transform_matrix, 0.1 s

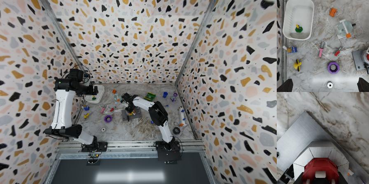R 312 25 63, 13 18 -97, 83 -55 1, 46. L 313 304 355, 49 -1 -87, -1 -100 1, 94. Camera -138 -48 898, 64 -2 -77, -1 -100 1
right matrix: 0.538 0.833 0.129 0.312 0.813 -0.553 0.183 0.025 0.224 0.006 -0.975 0.063; gripper: 0.046
left matrix: 0.872 -0.005 0.489 0.313 -0.002 -1.000 -0.008 0.304 0.489 0.006 -0.872 0.355; gripper: 0.094

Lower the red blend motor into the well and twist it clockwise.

right matrix: 0.538 0.838 0.091 0.304 0.825 -0.546 0.148 0.016 0.174 -0.005 -0.985 0.042; gripper: 0.001
left matrix: 0.872 -0.005 0.490 0.313 -0.001 -1.000 -0.008 0.305 0.490 0.007 -0.872 0.355
